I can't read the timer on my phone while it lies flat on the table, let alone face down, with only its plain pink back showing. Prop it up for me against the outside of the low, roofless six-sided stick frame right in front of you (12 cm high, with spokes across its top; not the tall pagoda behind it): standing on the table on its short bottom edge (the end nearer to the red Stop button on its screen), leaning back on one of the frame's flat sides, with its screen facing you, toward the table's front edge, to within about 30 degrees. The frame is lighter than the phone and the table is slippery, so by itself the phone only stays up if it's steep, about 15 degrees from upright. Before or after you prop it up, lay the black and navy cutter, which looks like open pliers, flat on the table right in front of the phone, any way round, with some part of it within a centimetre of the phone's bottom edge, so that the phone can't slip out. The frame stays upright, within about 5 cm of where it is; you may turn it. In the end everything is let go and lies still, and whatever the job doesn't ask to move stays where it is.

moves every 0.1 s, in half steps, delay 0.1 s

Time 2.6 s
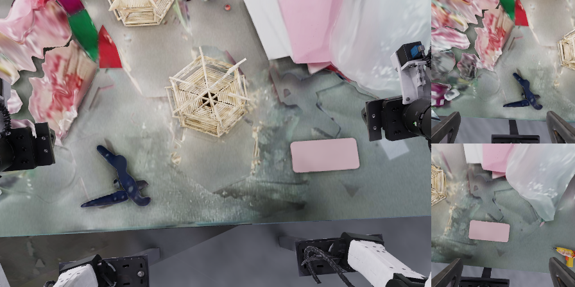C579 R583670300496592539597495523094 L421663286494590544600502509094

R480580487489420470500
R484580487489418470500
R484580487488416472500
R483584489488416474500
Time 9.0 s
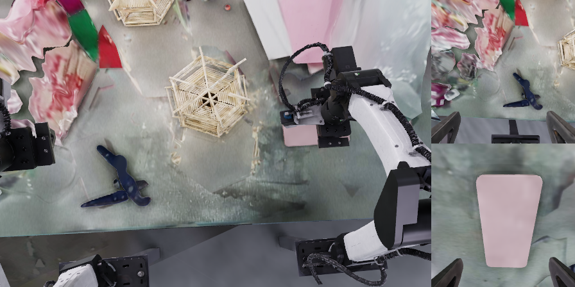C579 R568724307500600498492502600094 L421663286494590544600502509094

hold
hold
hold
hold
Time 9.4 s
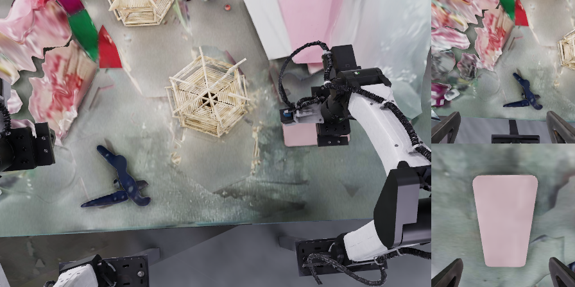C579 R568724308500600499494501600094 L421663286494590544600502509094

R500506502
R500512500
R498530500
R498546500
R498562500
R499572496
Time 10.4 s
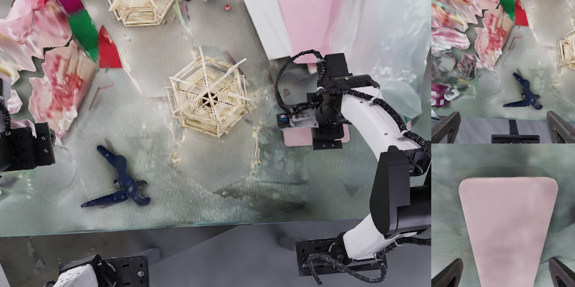C579 R568734308500600497494503600094 L421663286494590544600502509094

R500520498
R501518496
R501518494
R499516492
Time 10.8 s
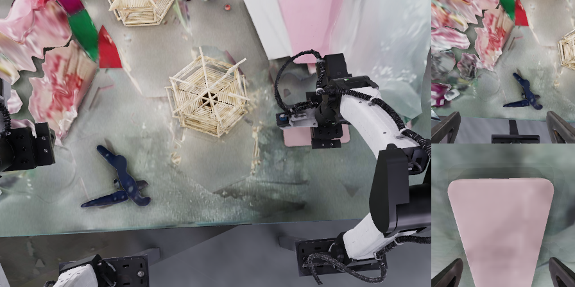C579 R568735309500600499494501600094 L421663286494590544600502509094

R501516492
R501512492
R500508498
hold
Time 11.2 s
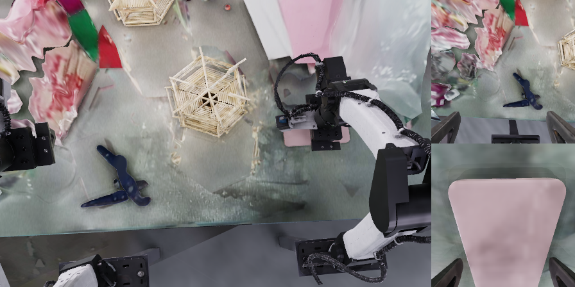C579 R568737308500600498494502600094 L421663286494590544600502509094

hold
hold
hold
hold
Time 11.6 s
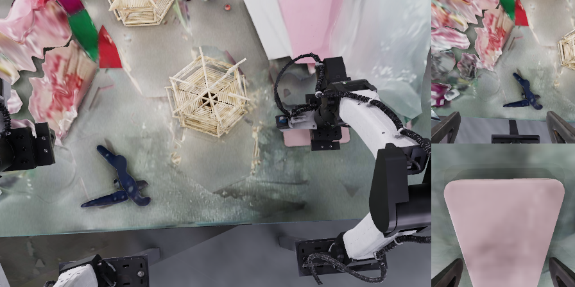C579 R568737308500600499494501600094 L421663286494590544600502509094

R500500498500498500460 L506500499502502498500
R500500498500498500460 L511502498504504499500
R500500500500498500460 L525502494511512496500
R500500498500500500460 L536498490517516495500
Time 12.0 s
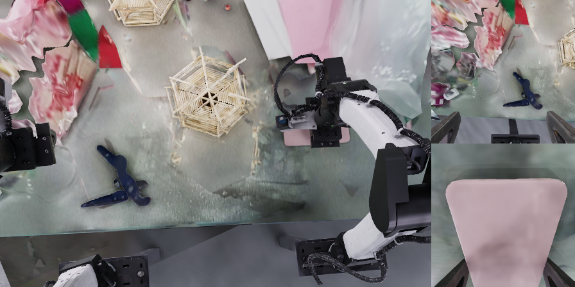C579 R568737308500600499494501600079 L421665285495590543600501509094

R500486498500498500460 L551490486526522492500
R500472498 L559482487530528491500
R496438497500502500490 L564482490532532489500
R494406497500504502490 L566484494532532489500
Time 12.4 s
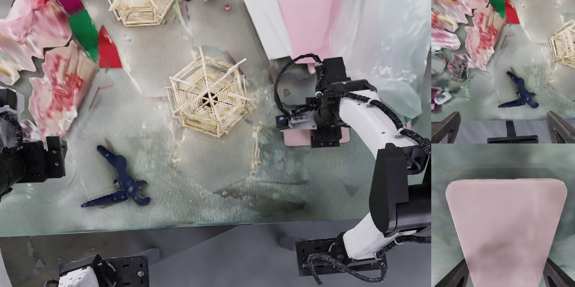C579 R568737307500600499494501600079 L426667282501587549600498502094

R481384493501522508490 L567486497530534489500
R466370495504538515490 L567484497530534489500
R446380481498560524490 L567484497532534489500
R432396469493576531490 L568484495532534489500
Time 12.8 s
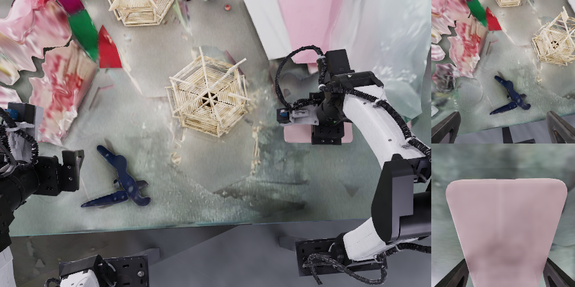C579 R566727307499600497504503600079 L434668280512582556599493489094

R423408461486588536490 L568482493532534489500
R417408460482592538490 L566480494532536487500
R414404466478596539490 L566482494532536487500
R412400470476596539490 L566482492530536487500
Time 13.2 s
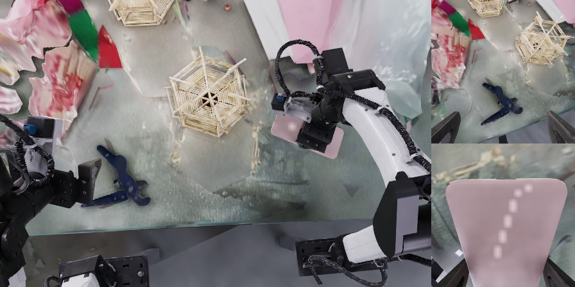C579 R557719301486599492541513590079 L442669278523575562597490476094

R412398470470596538490 L568480491532536487500
R410398465466594537490 L568478491532536487500
R410396465460592536490 L569480489532536487500
R411394464456590536490 L569478489532538487500
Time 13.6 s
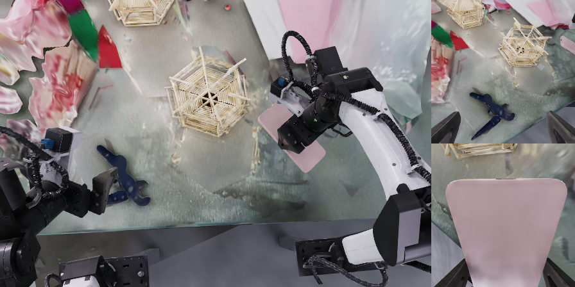C579 R546712297470595487573531561079 L450670276536567565592488462094

R412392466450588533490 L567478488532538487500
R413392464447586530490 L565476488532538487500
R413390462443584529490 L567476486532538487500
R413390460439580527490 L567476484532538487500
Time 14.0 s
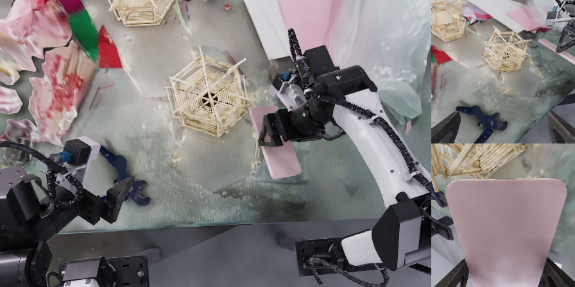C579 R535705293456588481587547517079 L458671274549559564584487448094

R413388460433578526490 L566476482530536487500
R413386460431574524490 L563476484531536485500
R415386460426572521490 L563476484531536485500
R417388459422568518490 L564476482529536482500
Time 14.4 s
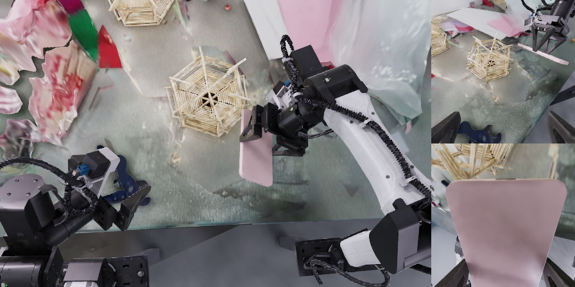C579 R524697288444578473582548470079 L467672272561551561574490434094

R417388459417564515490 L564474480529536482500
R417392459413560514490 L562472479529534482500
R421396459411556512490 L560470479529534482500
R425400462410550508490 L556470481527532482500
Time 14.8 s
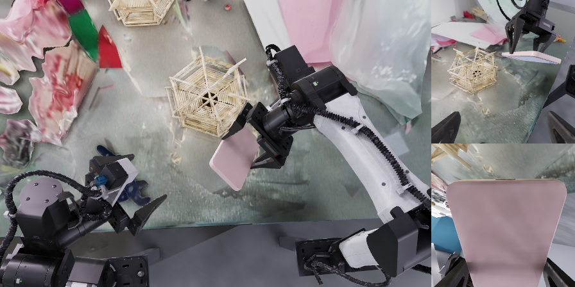C579 R514688282434567466567531432079 L475674269573542554562493422094

R438412472424540508490 L545470483525526484500
R449420480440530511490 L537470486521522485500
R466432486460520512490 L524468488518516489500
R475440492475512514490 L516468488514512490500
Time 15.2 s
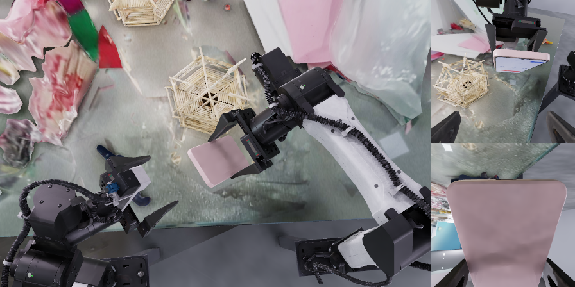C579 R507683278429557459552503414079 L481674268580535549554496416094

R480444497487506518490 L512472490511510492500
R482446499493504519490 L512478488509508491500
R482448499497502520490 L510478487507508493500
R484448499497500520490 L510480487507508493500
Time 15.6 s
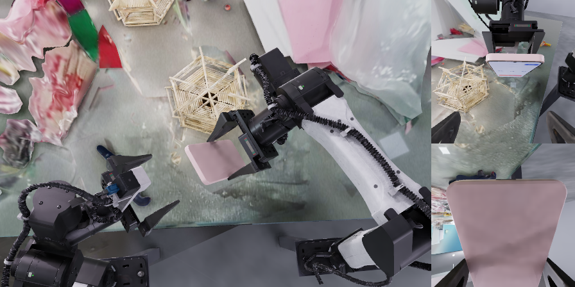C579 R506681278428555458548496412079 L482672268581533549553498415094

R486454498499500518490 L508482489505506495500
R488464496497500516490 L505486493505504497500
R495480493496500510490 L503492496
R499486496 L502496498
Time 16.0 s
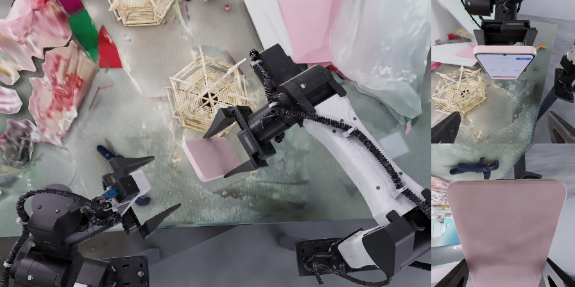C579 R504677278424550458548499412079 L483670267583530547550499413094

R501492496
R502494498
R502496498
R502496498 L497500504
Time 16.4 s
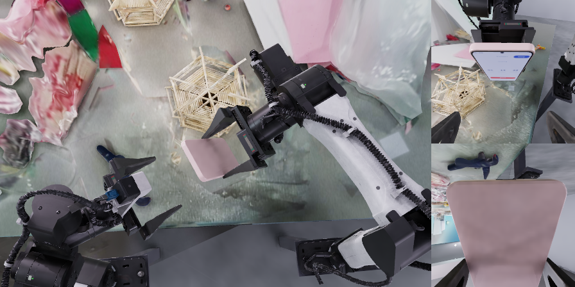C579 R503676278423548457548498412079 L483670266583529547549498413094

R502496498 L497500504
R502496498 L497500504
L497500504
hold
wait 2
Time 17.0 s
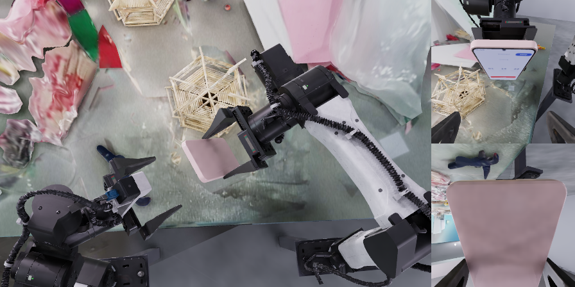C579 R504675278423548458548499412079 L483670266583529547549498413094

hold
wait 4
L508494503
L515488506
L536472518
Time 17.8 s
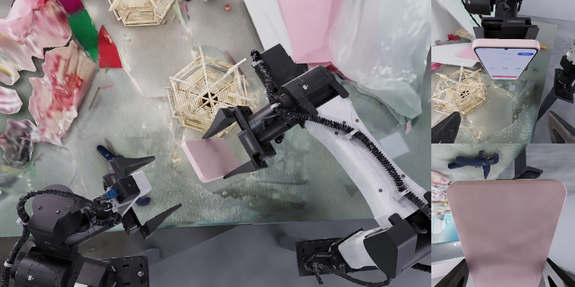C579 R504675278423548458548499412079 L483670267583530547550499413094

L550456528
L555452539
L550454544
L539464537500492498500
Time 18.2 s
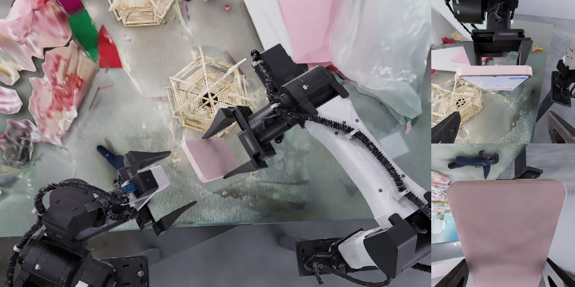C579 R504675278423548458548500412079 L491666269584531544547500412094

L531466531500494498500
L526470526503494496500
L525474524
L522478518
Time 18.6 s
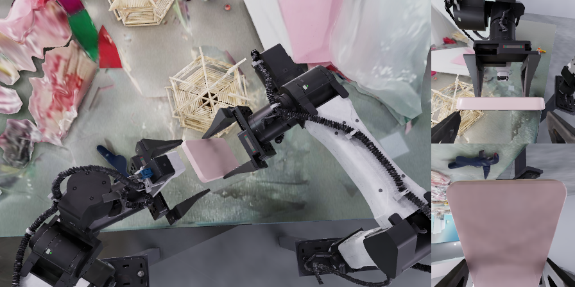C579 R504675278423548458548500412079 L496664273583532546548499413094

L518476515
L512478512
L509482507
L507484505
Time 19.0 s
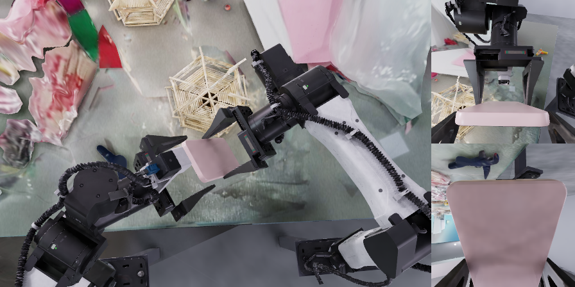C579 R504675278423548458548500412079 L498663274583532547549499413094

L507486505
L507484505
L508488503
L504492503
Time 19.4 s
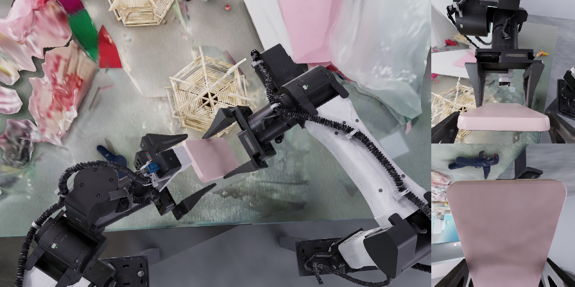C579 R504675278423548458548500412079 L498662275583531547550499413094

hold
hold
L500500500498500500460
L500502500498500500460
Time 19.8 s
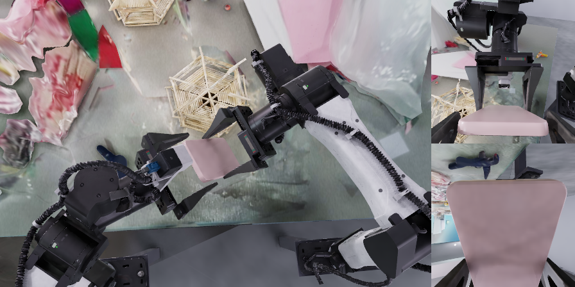C579 R504675278423548458548500412079 L499661275583530547550499413086

L500502500500500500460
L500502500500500500460
L500502500500500500460
hold
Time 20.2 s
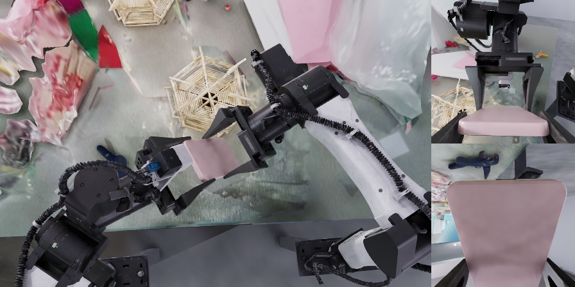C579 R504675278423548458548500412079 L499661275583530547550499413079

R500502500500500500516
R500502500500500500516
R500502500500500500515
hold
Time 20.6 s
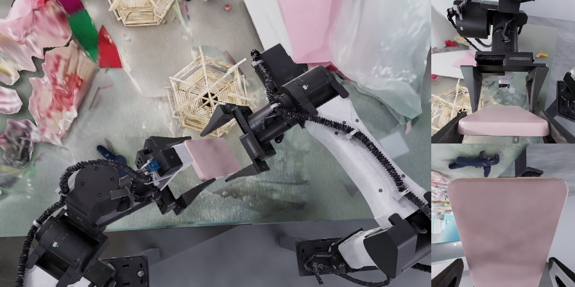C579 R504675278423548458548500412093 L499661275583530547550499413079

R515500506
R530496515
R564490528508502499500 L496498497
R590482543516504499500 L495498495
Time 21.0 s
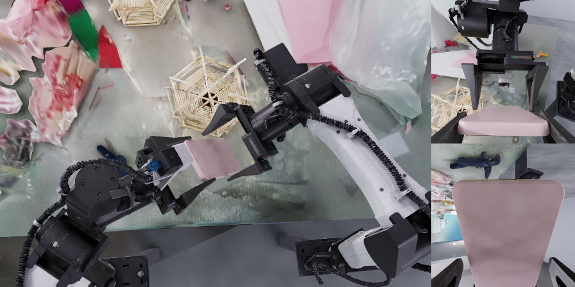C579 R506675279423549459548502412093 L499661275583531547550499413079

R603480543541500496500 L489498492
R604484531560492491500 L483498489
R603488516577484484500 L481506495493496503490
R606480511589478478500 L478514500487492506490
